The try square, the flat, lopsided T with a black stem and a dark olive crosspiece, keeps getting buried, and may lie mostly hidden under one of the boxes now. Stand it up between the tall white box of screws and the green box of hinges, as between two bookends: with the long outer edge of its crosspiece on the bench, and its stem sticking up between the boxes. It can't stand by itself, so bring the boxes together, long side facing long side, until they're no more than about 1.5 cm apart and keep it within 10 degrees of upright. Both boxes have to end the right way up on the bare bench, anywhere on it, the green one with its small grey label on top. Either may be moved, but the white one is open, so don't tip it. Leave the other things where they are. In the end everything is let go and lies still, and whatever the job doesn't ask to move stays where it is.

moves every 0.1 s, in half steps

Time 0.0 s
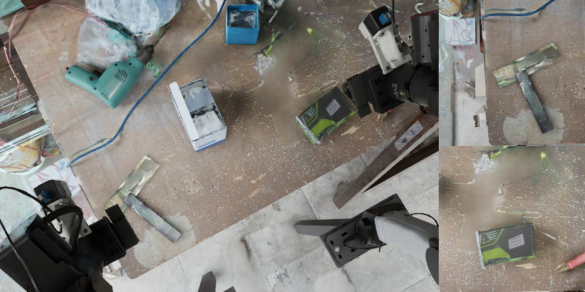C580 R565673312480589541588499547092 L448674248480589540589499546092

R499506502498504500500 L505508503498498500500
R499512502494510501500 L507518504498496500500
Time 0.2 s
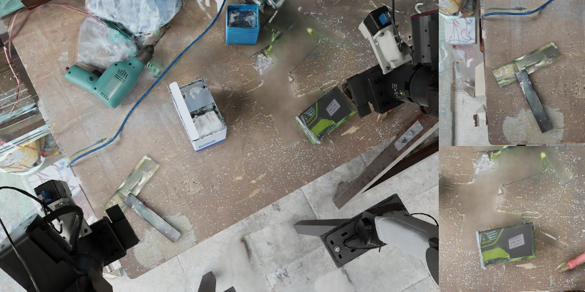C580 R565673312480589541589499546092 L448675248480590539589499546092

R497528505489522505500 L517538510497490503495
R494540510485532506500 L526550512495484505495
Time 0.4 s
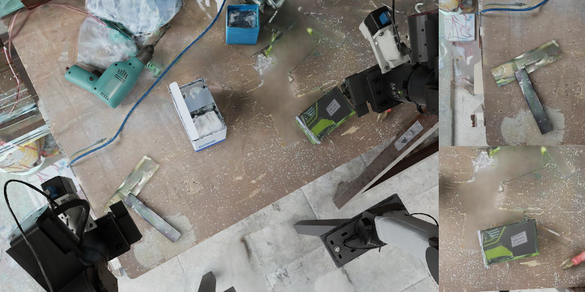C580 R565675312481590538591502541092 L450680250480590538588500547089

R491548513483540506500 L535560508496478509493
R489550513483546506500 L534564504497474511495
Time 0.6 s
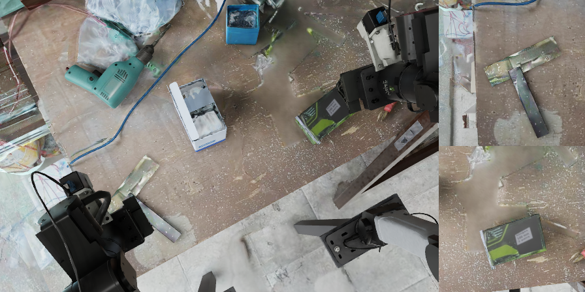C580 R565680313483592535594505533092 L454686251478591536587502549085

R490552511483550506500 L531566498499470513493
R492552510483554504500 L528564497502468514495
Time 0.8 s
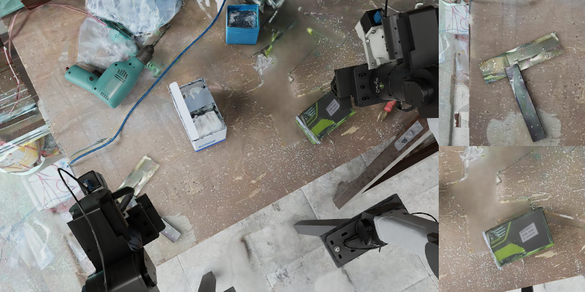C580 R564684313486594532597508521092 L457692252474590534585505552080

R492554510484554504500 L527564493506468515494
R492554510486556502500 L527564491508468516500
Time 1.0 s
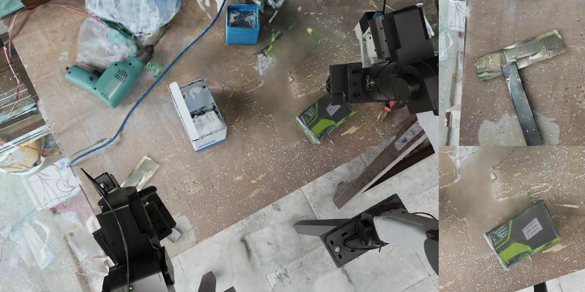C580 R563689314489595528599509508092 L461699252469589533582507557077

R493554506488556501500 L525564485511468518493
R495552505489556499500 L523564484513468519495
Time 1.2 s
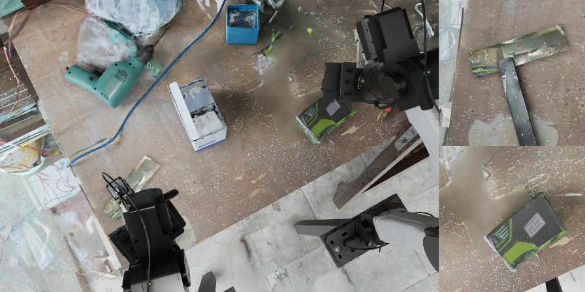C580 R562693314492596525599510494092 L464705251465588533579509561072

R497554503491556498500 L520562480517468518493
R497554503493558496500 L517562479521468519495
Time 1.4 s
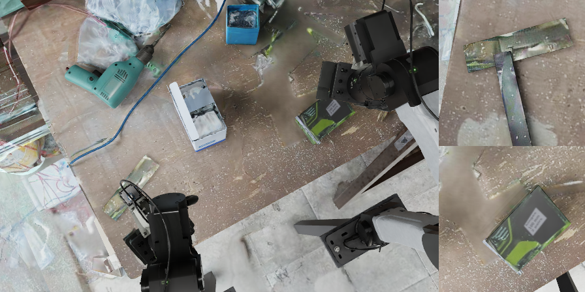C580 R562698313496597523598509481092 L467712250460585534576510565068

R498554499495558495500 L516560475528470520493
R498554499497558495500 L513560472530470519495
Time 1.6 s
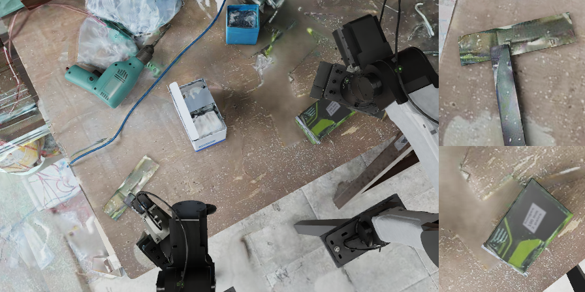C580 R561702313500598520594507468092 L470719248455581537572510568063

R500554498498558492500 L509556469534472518494
R501550498500556492500 L503548472533474516500
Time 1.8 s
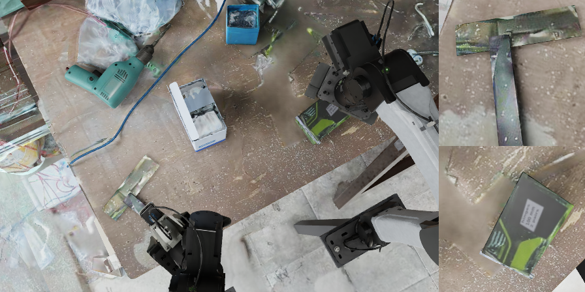C580 R561707312504598518589505455092 L472725246450577540569507572060

R502534500502542493500 L497528480526478514500
R504532499504542493500 L493512487523482511500
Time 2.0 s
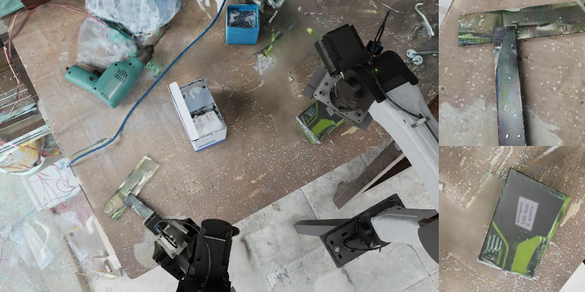C580 R561710311507598516584503446092 L473729244447574542566505575059

R502532500504540493500 L492504494521486509500
R503534497502536491500 L494504493517488508500
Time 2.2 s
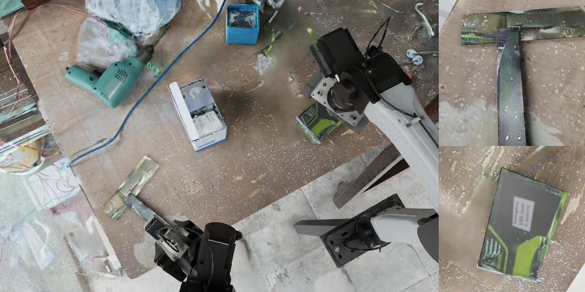C580 R561712311509598516580502440092 L473729243445572543565503576059

R503530497504532491500 L495498495512492505500
R502524500506528492500 L494494500509494504500
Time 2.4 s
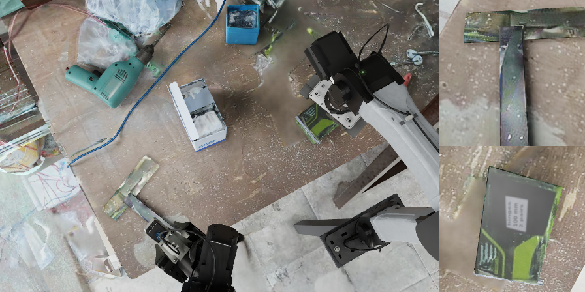C580 R561715310512598514574500432092 L473730243444570544563502578059

R502522500506524492500 L494492501507496504500
R504520501506522492500 L497492503505496505500
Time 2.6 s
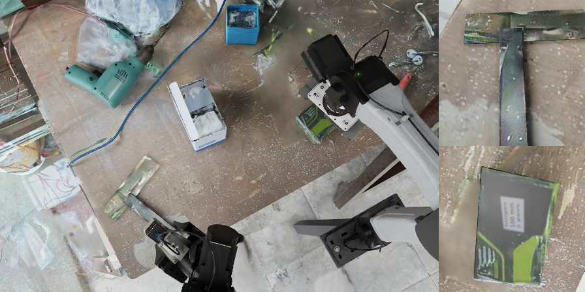C580 R561716309514598513569500428092 L473730243444570544563502578059

R504518501504518493500 L496494501505496505500
R502518501504518493500 L496494501505498505500
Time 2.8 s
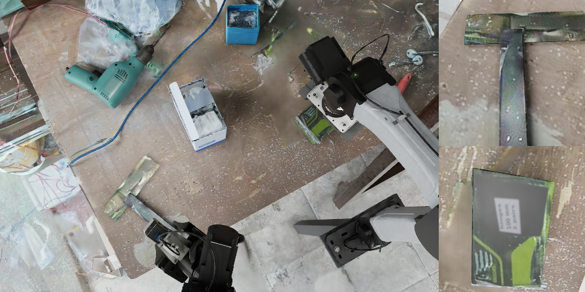C580 R562718309516598513566499425092 L473730243443570544562501578059

R502518501506518492500 L496494501505498505500
R500514502506512492500 L496494501
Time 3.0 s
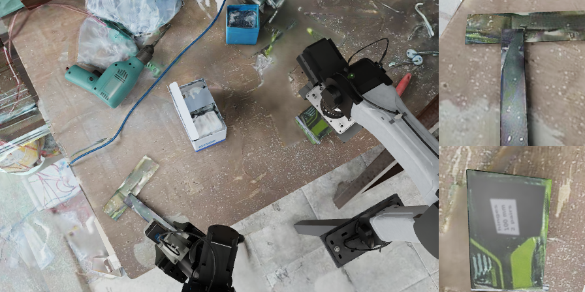C580 R562719309517598512563499422092 L473730243443570544562501578059

R503508503504508493500 L497494503
R501504506505504495500 L497494503
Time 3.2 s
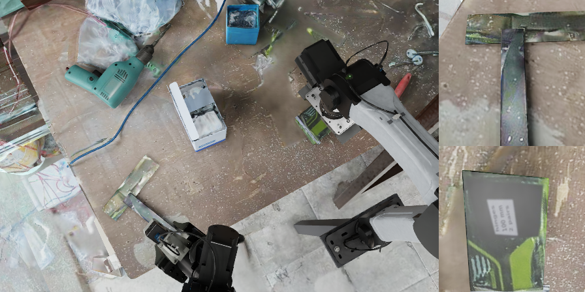C580 R562719308518598512561499421092 L473730243443570544562501578059

R501502506505502495500 L497494503
R501502506505500495500 L496494501
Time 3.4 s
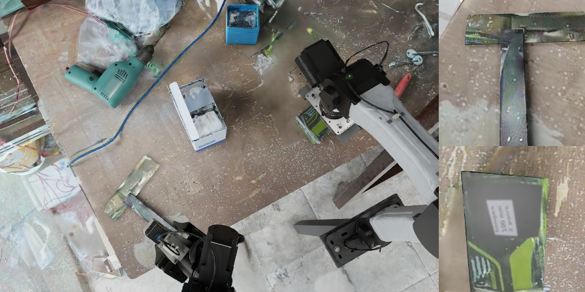C580 R562719308518598512560499420092 L473730243443569544562501578059

R501502506505500495500 L496494501
R501502506503498495500 L498496500
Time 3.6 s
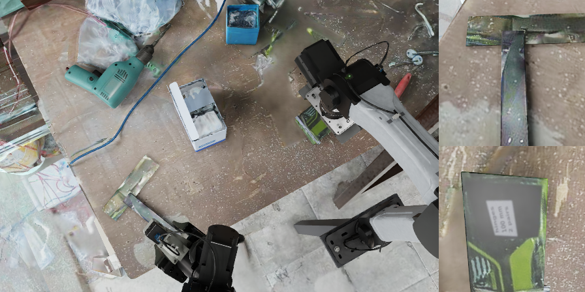C580 R562719308518598512560499420092 L472730243443569544562501578059

R501502504503498495500 L499496502
R501502504503498495500 L499496502
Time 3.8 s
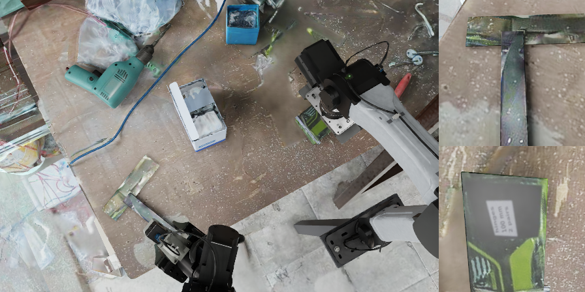C580 R562719308518598512560499420092 L472730243442569544562501578059

R501502506503498495500 L498496500
R501502506503498495500 L498496500
R501502506503498495500 L498496500
R501502506503498495500 L498496500
R501502504503498495500 L498496500
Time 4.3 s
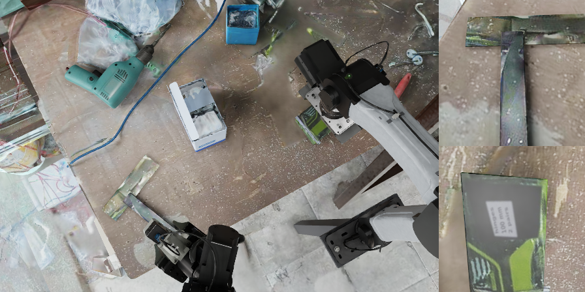C580 R562720309519597512560499420092 L472730243442569544562501578059

R499500504 L498496500
hold
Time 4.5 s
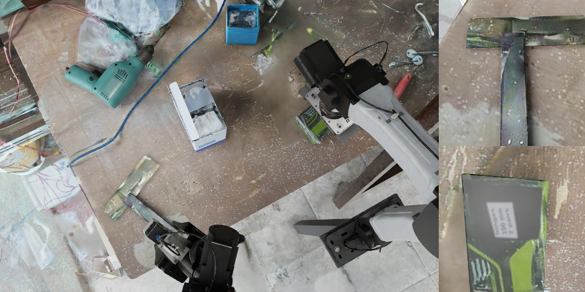C580 R562720309519597513561499420092 L472730243442568544562501579059

hold
hold
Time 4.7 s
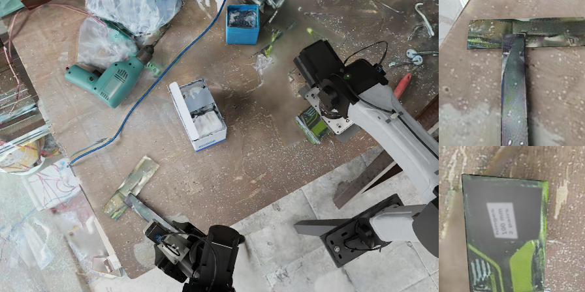C580 R562720309519597513561498421092 L472729243442568545562501579059

hold
hold
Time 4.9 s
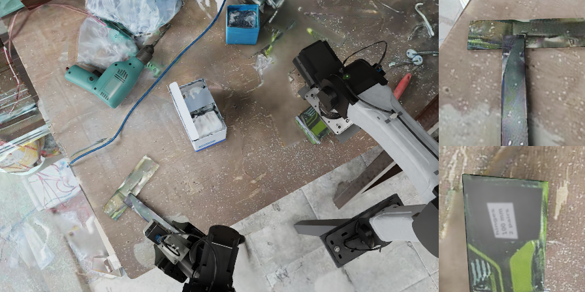C580 R562720309520597513561498421092 L472729243441567545562501579059

hold
hold
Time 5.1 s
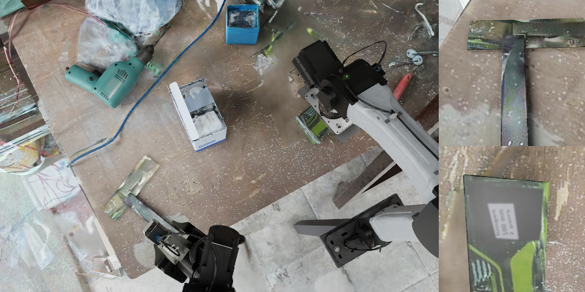C580 R562720309520597513561498421092 L472729243441567545562501579059

hold
R501510504 L500508502500500502500
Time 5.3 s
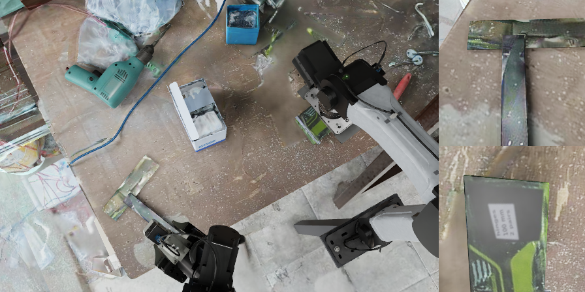C580 R562720309520597514561499421092 L472729243441567545562501579059

R503520505 L499518502503500505500
R508544506 L495538503507498511500
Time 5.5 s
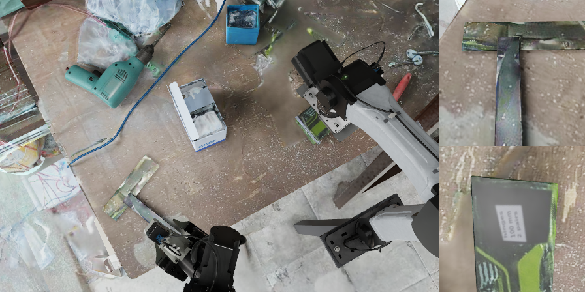C580 R561721310519597516561501421092 L473730245441565548562498578059

R514564505498502499500 L490554502508496516500
R519570503 L489558497503496518495
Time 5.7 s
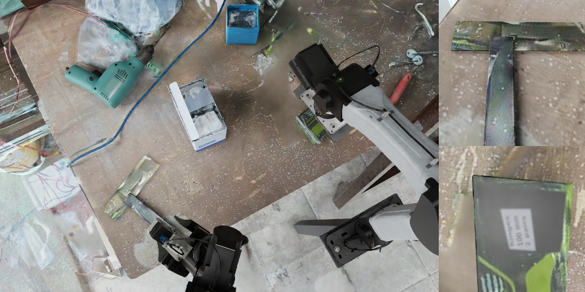C580 R561727311519597516561502421092 L472735246439561551562497579058

R520564499495502495500 L487550491500496516495
R521552501495500497500 L488538493499496513500
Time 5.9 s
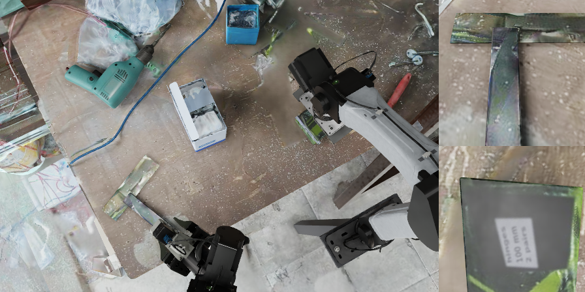C580 R561732312519597516560501420092 L472740246437559551561498579054

R518532499 L490522494498498509500
R518526497 L492518494496498507500
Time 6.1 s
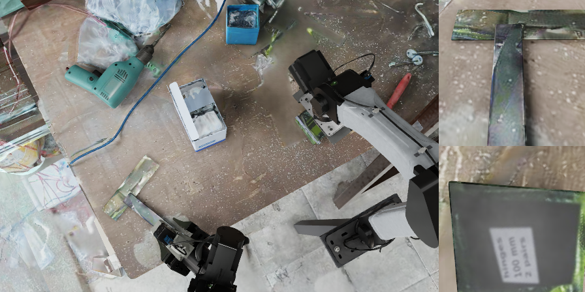C580 R562735312519597516560501420092 L471742245435557550561499579054

R515524500 L495516497
R515526500 L497520495
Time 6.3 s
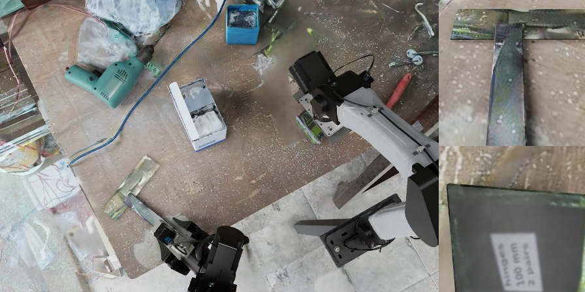C580 R562737312519597516561501420092 L471743245435557550561499580054

R516524498 L497518495
R514522498 L497516495
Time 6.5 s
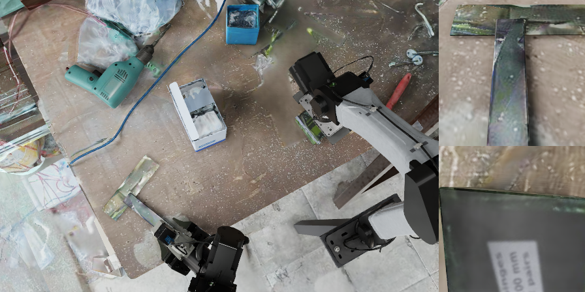C580 R563738312519597516561501421092 L471744245434556550561500580054

R514516497 L499512496
R514518497 L499512496
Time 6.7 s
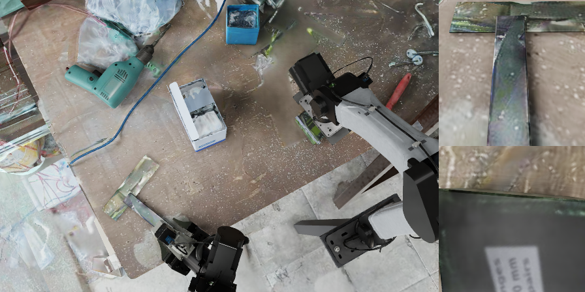C580 R563739312519597516561501421092 L471745245434557550561500580054

R514518498 L500514498
R514518498 L497512497
